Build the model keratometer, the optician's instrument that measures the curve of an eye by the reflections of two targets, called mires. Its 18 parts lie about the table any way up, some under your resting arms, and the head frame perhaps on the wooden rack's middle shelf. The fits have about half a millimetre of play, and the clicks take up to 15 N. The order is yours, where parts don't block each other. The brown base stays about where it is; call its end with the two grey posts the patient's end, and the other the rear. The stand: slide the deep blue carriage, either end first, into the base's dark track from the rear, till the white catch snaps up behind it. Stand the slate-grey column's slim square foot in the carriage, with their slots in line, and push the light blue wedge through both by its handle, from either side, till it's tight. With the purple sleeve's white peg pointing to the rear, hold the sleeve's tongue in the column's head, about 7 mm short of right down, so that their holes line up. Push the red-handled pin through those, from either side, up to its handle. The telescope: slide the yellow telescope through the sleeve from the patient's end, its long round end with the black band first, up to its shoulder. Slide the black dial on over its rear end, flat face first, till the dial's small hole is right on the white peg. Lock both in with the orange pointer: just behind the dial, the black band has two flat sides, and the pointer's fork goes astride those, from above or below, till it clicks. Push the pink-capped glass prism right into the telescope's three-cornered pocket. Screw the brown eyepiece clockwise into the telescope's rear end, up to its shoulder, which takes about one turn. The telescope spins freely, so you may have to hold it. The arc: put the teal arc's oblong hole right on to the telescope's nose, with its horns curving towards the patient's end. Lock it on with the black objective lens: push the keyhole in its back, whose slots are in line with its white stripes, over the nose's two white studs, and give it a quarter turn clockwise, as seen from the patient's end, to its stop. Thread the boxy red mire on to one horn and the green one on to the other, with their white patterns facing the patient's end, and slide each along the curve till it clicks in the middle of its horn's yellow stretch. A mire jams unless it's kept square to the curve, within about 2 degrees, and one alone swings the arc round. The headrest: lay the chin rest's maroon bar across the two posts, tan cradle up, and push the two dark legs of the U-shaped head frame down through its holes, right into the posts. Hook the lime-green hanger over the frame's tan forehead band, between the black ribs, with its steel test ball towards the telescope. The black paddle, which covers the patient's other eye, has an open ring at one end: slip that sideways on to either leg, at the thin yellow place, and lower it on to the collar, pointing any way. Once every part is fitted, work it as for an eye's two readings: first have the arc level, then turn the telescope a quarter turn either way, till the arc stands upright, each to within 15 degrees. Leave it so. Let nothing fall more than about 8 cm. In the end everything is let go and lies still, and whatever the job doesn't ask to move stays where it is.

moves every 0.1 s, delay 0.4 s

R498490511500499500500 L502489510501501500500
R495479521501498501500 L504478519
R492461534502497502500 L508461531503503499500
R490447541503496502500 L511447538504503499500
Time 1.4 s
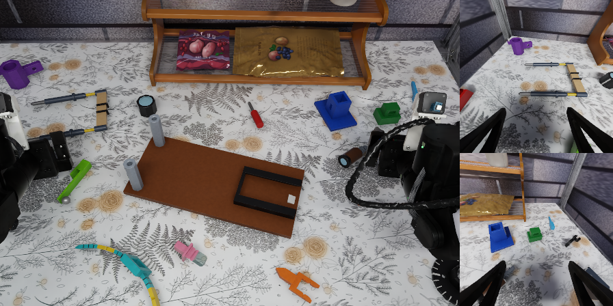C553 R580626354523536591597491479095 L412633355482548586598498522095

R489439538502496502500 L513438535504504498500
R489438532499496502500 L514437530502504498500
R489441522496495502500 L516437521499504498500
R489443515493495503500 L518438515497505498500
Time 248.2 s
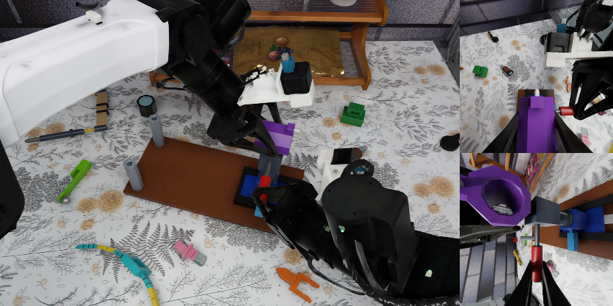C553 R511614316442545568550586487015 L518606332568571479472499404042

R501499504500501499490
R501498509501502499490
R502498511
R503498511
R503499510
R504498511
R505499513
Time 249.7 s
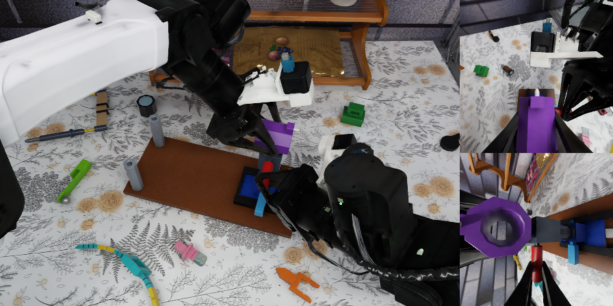C553 R512614322443545569550585486015 L518606333568571480472500404042

R508496509502505499490
R508496508502505499490
R507496508502505499490
R507496508502505499490
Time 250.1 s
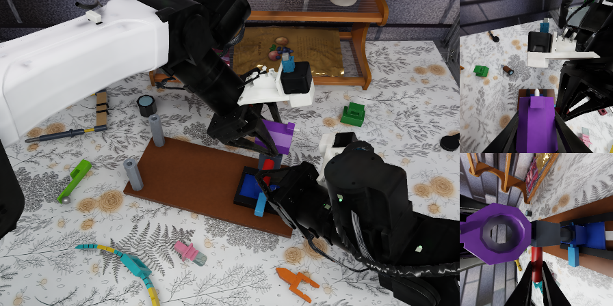C553 R512614323444545570550585486015 L518606332568571480472500404042

R507496508502505499490
R507496508502504500490
R507496507502504500490
R507496507502504500490
R506496507502504500490
R506496506502504500490
R506496506502504500490
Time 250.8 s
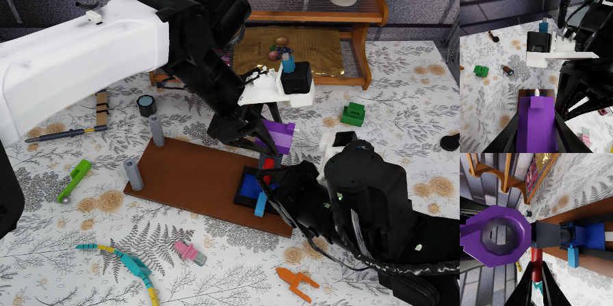C553 R512614324444545570550585485015 L518606332568571480472500404042

R506496506502504500490
R506496506502504500490
R506496506502504500490
R506496506502504500490
R506496506502504500490
R506496506502504500490
R506496506502504500490
R506496506502504500490
R506496506502504500490
R506496506502504500490
R506496506502504500490
R506496506502504500490
R503498503501502500490 L500500500500500499514
R501500499500500500490 L500500500500500500512
R501500499500500500514 L500500499500500500511
R501500499500500500512 L498503502502499502500
R501500499500500500510 L497504505503498503500
R489501490498494501500 L497504505503498503500
R485502486498491502500 L496505504503498503500
R486502487498491502500 L496505504503498503500
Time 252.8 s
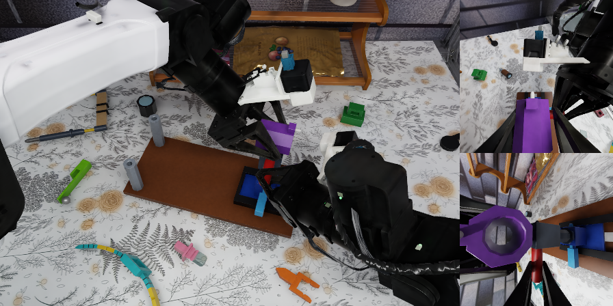C553 R514614325447545572550585484020 L519605331569568477470498405052

R489502489498492502500 L495503504503498503500
R492502492498494501500 L495499503
R496501492498496501500 L495496503
R500500492 L495495502
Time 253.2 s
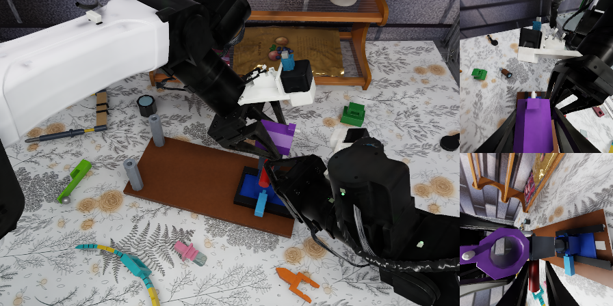C553 R516613326450544575550585484025 L518605331569569478471498404052

R505499492 L494494501
R508499491 L493493502
R510501488 L492491503
R511500487 L492489504
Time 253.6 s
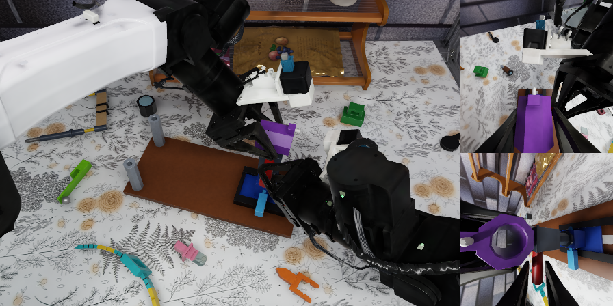C553 R514613324445544571550586485025 L518605332568571480472500404052

R513501484498501498500 L492487504
R517505483497502497500 L493485504
R522509486495504495500 L492485504
R526511490495506493500 L492484503
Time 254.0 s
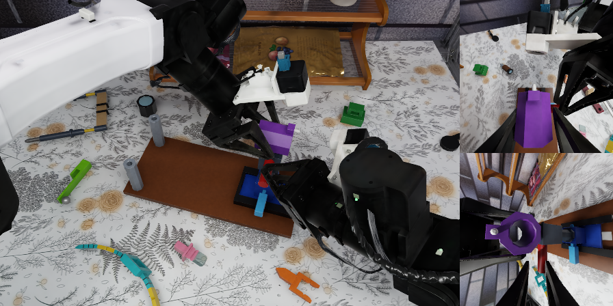C553 R515609322444542571548587487025 L516605332567571480472499404052

R530513497493509491500 L490483503
R531513502493511489500 L489482503
R534509509493512489500 L485482505500499499500
R534502512494513489500 L482483506499497499500
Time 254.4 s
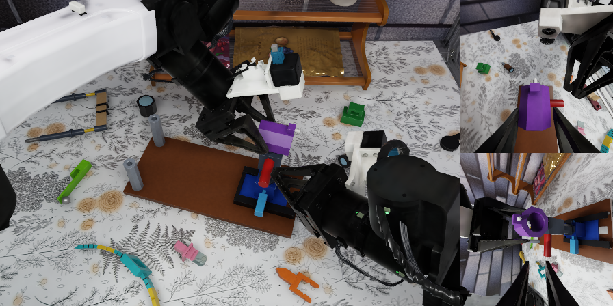C553 R518604317442540571547588489025 L514603333567571480472499404053

R536497515494512488500 L476485508498494501500
R536496514494511487500 L472486510497491502500
R541495516492510485500 L467488512497487504500
R542497515489509484500 L463491513496484505500
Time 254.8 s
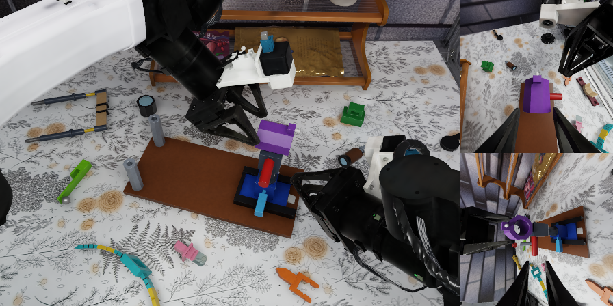C553 R524606316449547572552583482025 L511601335567572481473500404053

R530502509490506487500 L473495508496487504500
R529503507489504488500 L472501506495487505500
R533504506487503488500 L471505506493486506500
R536499509487504489500 L471507507493486506500
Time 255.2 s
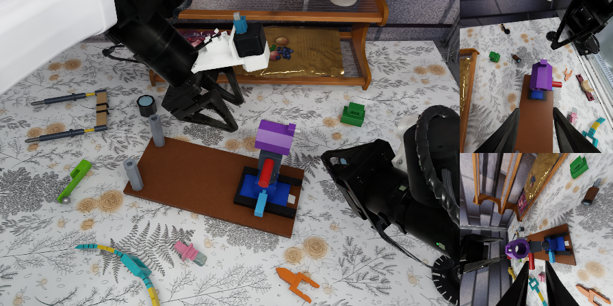C553 R536601323465554576557577471025 L501597339567573487483498401053

R538498509487504489500 L468505508494484506500
R538503505485503489500 L468504507494484506500
R541505504484504489500 L468504505494483506500
R543506500483504489500 L467504506494483506500
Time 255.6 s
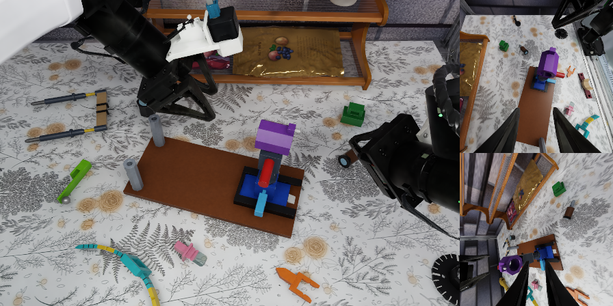C553 R547599328477564573562568460025 L493595342566575494497495400053

R540507497483503490500 L469506505494483505500
R537509494484502491500 L472506504494485505500
R530510493486502493500 L477507503495487504500
R524509491487501494500 L480506502495489504500
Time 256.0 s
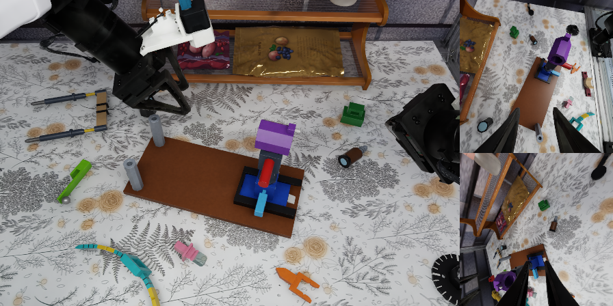C553 R560596332489573567564557448025 L483595344562578501513491401053

R519507491489501496500 L481506501496490503500
R517505491491501497500 L483505502497491503500
R515505492492501497500 L485505501497491502500
R513505493492501498500 L488503502498492502500
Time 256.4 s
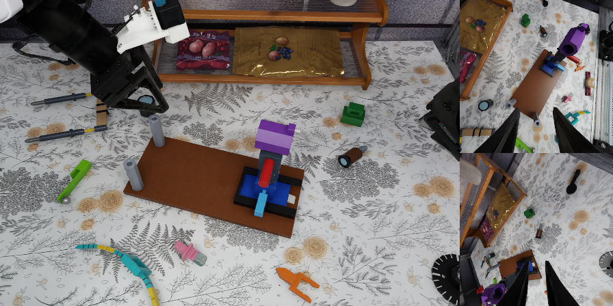C553 R571596332498581558565546439025 L475596345558581506528487405053

R511505494493501498500 L489504502498493502500
R511505494493502498500 L489503503498494502500
R511505494493502498500 L488504503498494501500
R510504496494502499500 L490504503498495501500
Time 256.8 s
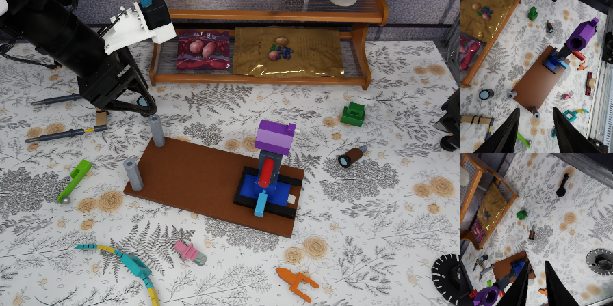C553 R576596331501584554566540436025 L470597345555583508536485408053

R508504497495502499500 L493504501499496501500
R505505497496501499500 L497503501
R504504497496501499500 L498503501
R504504497496501499500 L498502502
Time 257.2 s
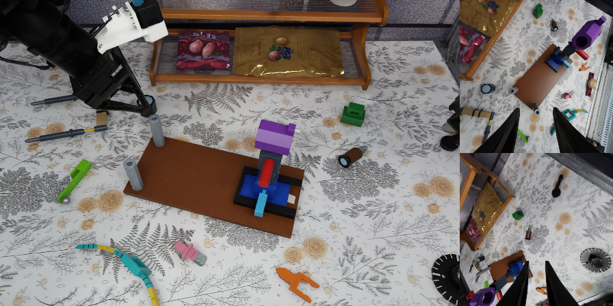C553 R578596330503586551566537434025 L467597346554584510541485410053

R504504498496501500500 L499502502
R504504498497501500500 L499502501
R503503499 L499502501
R500501499
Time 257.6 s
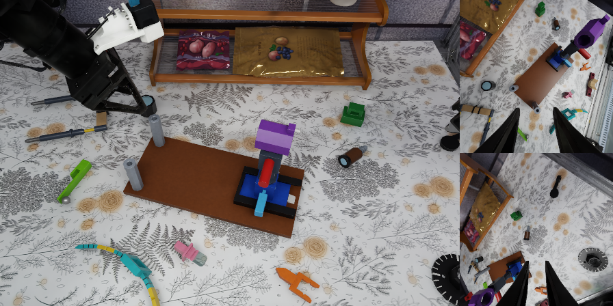C553 R579596330503587549566535434025 L466597346553584511543484411053

hold
L485501501498492501500
L470503501496485503500
L459505500495479505500
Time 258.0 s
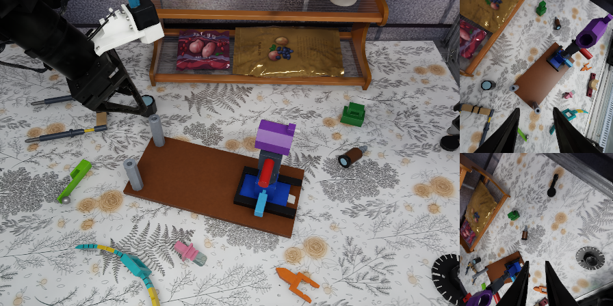C553 R580597329504588547565534432025 L466598346553584511543484411053

L456506499495476505500
L458508497495476505500
L459508496495475505500
L459509496495475505500
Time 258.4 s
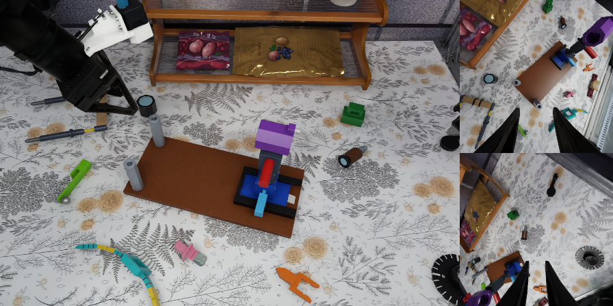C553 R580597329504588547565533432025 L461598346550585514552483416053

L459509495495475505500
L459510494495474504500
L460510493495474504500
L461511491496474504500
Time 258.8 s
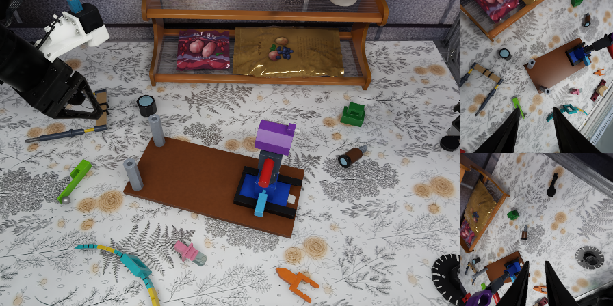C553 R580597329504588547565533432025 L446600345541588521572482433053

L462511490496474504500
L462511489496474504500
L462511489497474504500
L463512487497474504500
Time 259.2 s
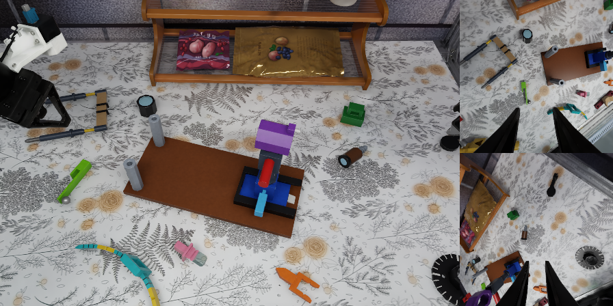C553 R580597329504588547565533432025 L435603342533591526586483452053

L464513485497474504500
L465512485497474504500
L465512484497474504500
L466513483497473504500
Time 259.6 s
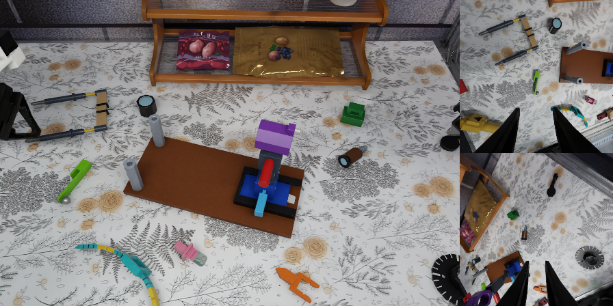C553 R580597329504588547565533432025 L421607337520593530597485481053

L466514482498473504500
L467515481498473504500
L468515480498473505500
L469515480499474505500
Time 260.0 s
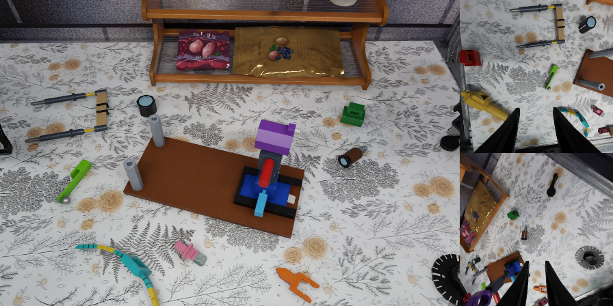C553 R580597329504588547565533432025 L412610331511595531599487505053

L469515479499474505500
L469516478499473505500
L470517478499473505500
L473519479499475505500
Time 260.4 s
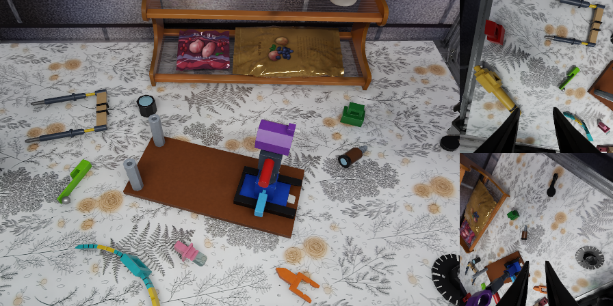C553 R580597329504588547565533432025 L403614324500596530594490532053

L476518481500477505500
L479515485500481504500
L484508492500487504500
L487508498500492503500
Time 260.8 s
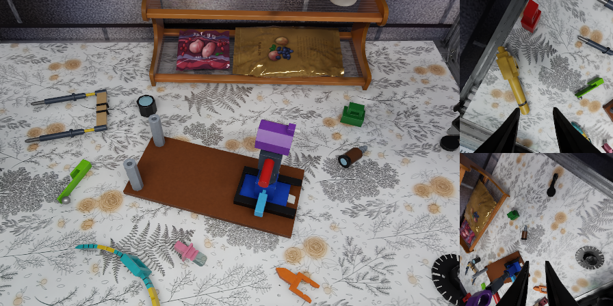C553 R580597329504588547565533432025 L393621315488596526581494559053

L490510500500495503500
L491514499499495502500
L492514499498496502500
L492512500498497502500
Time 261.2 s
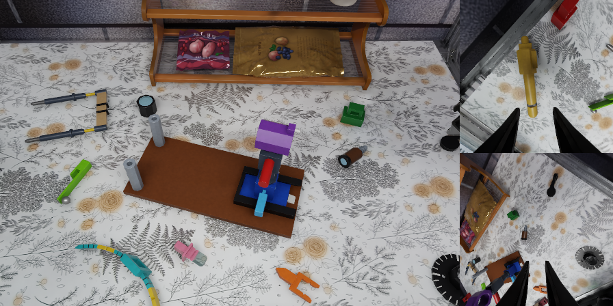C553 R580597329504588547565533432025 L389625310481595523569496572053

L492513500498497502500
L492513500498497501500
L492513499498497501500
L493510500498498501500
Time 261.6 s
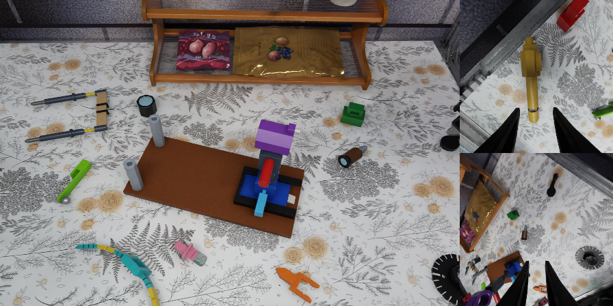C553 R580597329504588547565533432025 L387627310479595523566496575053

L495508499
L497506499497499501500
L497506499497499500500
L498506498497499500500
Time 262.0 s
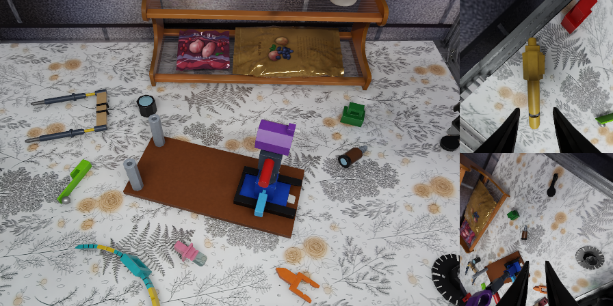C553 R580597329504588547565533432025 L386630310478595524564496576053

L498506498497500500500
L498505498
L498503499
L499502499
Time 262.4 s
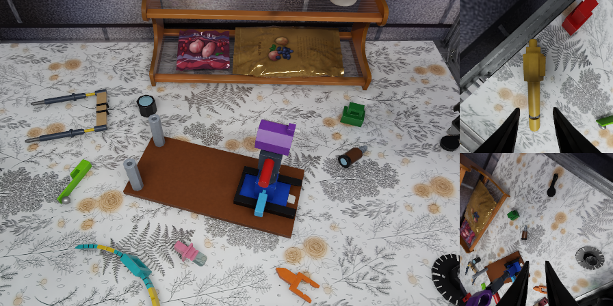C553 R580597329504588547565533432025 L385630310477594524564496577053

hold
hold
hold
L496508503498499503500
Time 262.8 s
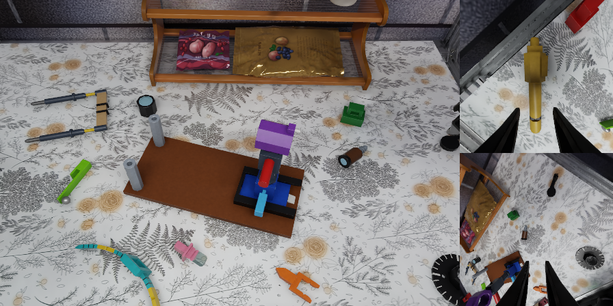C553 R580597329504588547565533432025 L385632310477595522564497577053

L491515507496499506500
L491521510495499506500
L492519512497500506500
L494511510499500505500
L494508508501499504500
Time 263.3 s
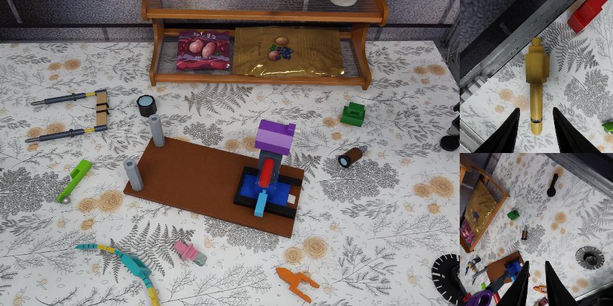C553 R580597329504588547565533432025 L384632310477595521563498577053

L495507506
L497509504
L498508503501500500500
L499507502500500499500
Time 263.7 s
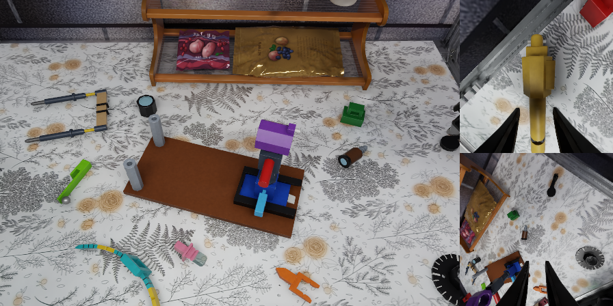C553 R580597329504588547565533432025 L382640312472595515563506577053

L499507502
L500509500499500499500
L500507500
L501504500
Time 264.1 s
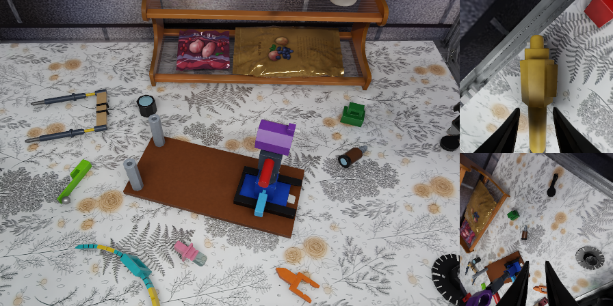C553 R580597329504588547565533432025 L381642312471594515563507577053

hold
hold
hold
hold
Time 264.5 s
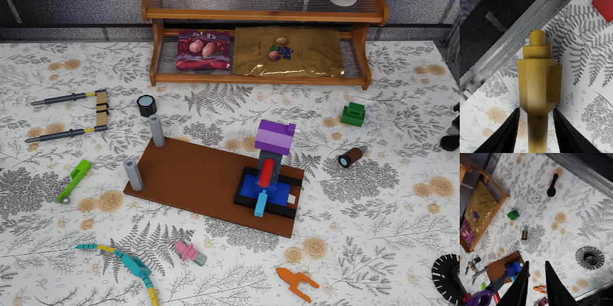C553 R580597329504588547565533432025 L381644312471595514563507577053

hold
L501501500500500499460
L501501500500500499460
L501501500500500499465
L501501500500500499476
L501501500500500499476
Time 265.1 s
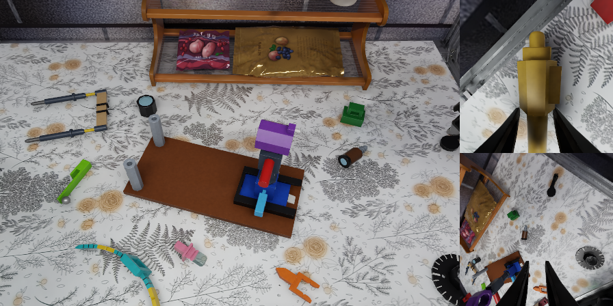C553 R580597329504588547565533432025 L381644312471595514563507577053

L501500500500500499476
hold
hold
hold
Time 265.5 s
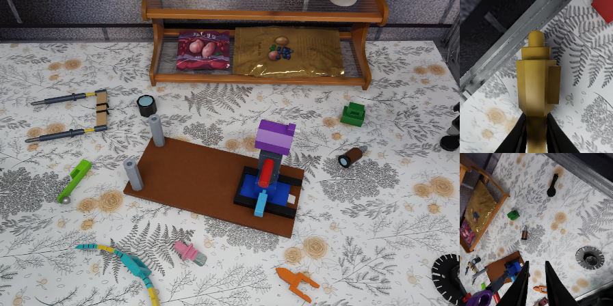C553 R580597329504588547565533432025 L381645312472595514563507577026

hold
L500490500
L500479500
L502464503
L503450507503501500490
L501452510505501502490
L513460514507501499490
L527471517506502494490
L537472522507503491490
L526474520508501494490
